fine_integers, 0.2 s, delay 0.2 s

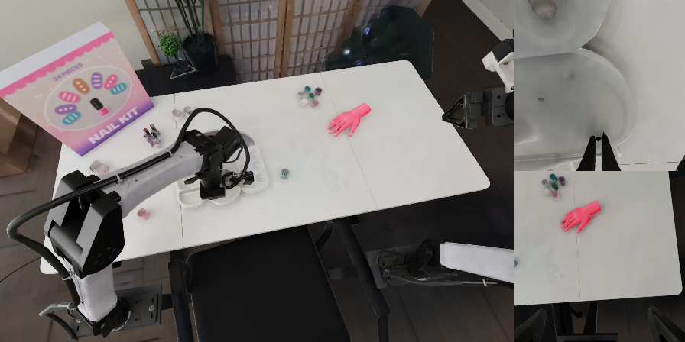R 269 -445 326, 49 0 -87, -2 -100 -1, 92. L 285 127 43, -3 3 -100, -100 0 3, 4. Camera 14 39 724, 43 -6 -90, -14 -99 0
26915,-44501,32601,-30334,349,-7928,9180,28500,12719,4274,-22194,22172,656,437

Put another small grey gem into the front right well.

26913,-44489,32619,-30325,360,-7936,9180,28806,12377,6034,-22200,22176,133,118
